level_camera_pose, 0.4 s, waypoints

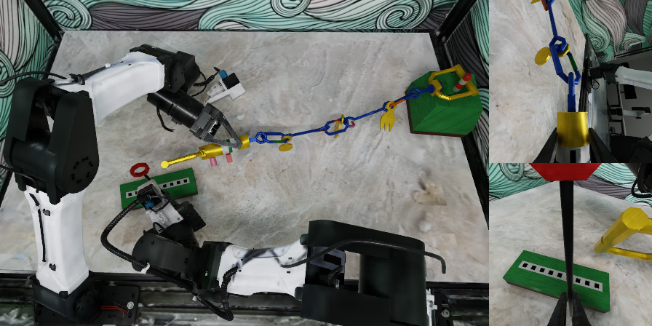R -172 615 208, -42 37 83, 87 -11 49, 5. L -30 574 315, 82 37 -44, 13 -87 -48, 28. Camera 698, -2 91 42, 100 2 0
R457654302458537583587489549005 L493643329582537456513413452028

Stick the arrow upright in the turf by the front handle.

R452648304459525588591500542000 L492643329582537456513413452000
